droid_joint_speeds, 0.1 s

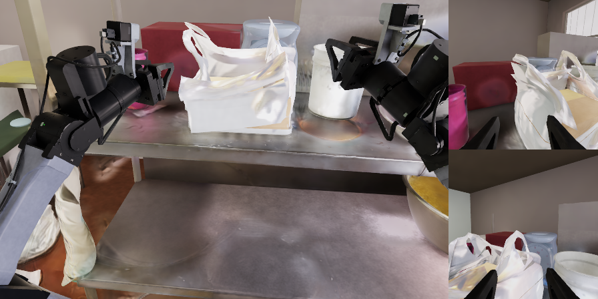R joints 33 68 110 -17 1 -1, 251 -153 667, 78 48 40, 52 -85 0, 55. L joints -23 60 102 -28 0 -1, 251 204 612, 90 -37 23, -38 -92 0, 54. Camera -393 10 767, 88 8 -46, 9 -100 2

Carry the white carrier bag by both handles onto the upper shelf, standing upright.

[0.02, -0.08, 0.01, -0.11, 0.03, 0.00, 0.40, -0.01, -0.05, 0.10, -0.24, 0.00, 0.03, 0.40]
